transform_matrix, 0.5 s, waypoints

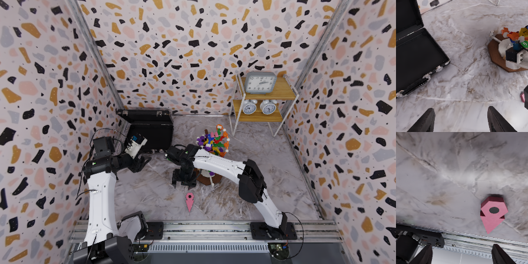R 171 121 97, -24 19 -95, -4 -98 -19, 60. L 257 288 239, 61 -46 -64, -60 -80 0, 58. Camera -129 62 879, 64 -2 -77, 0 -100 2
right matrix: 0.971 -0.038 -0.238 0.171 0.009 -0.981 0.193 0.121 -0.240 -0.190 -0.952 0.097; gripper: 0.060
left matrix: 0.511 -0.601 0.614 0.257 -0.389 -0.799 -0.458 0.288 0.766 -0.004 -0.642 0.239; gripper: 0.058

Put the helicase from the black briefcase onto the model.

right matrix: 0.965 -0.015 -0.261 0.166 -0.006 -0.999 0.032 0.090 -0.261 -0.029 -0.965 0.066; gripper: 0.061
left matrix: 0.510 -0.602 0.615 0.257 -0.390 -0.799 -0.459 0.288 0.767 -0.006 -0.642 0.239
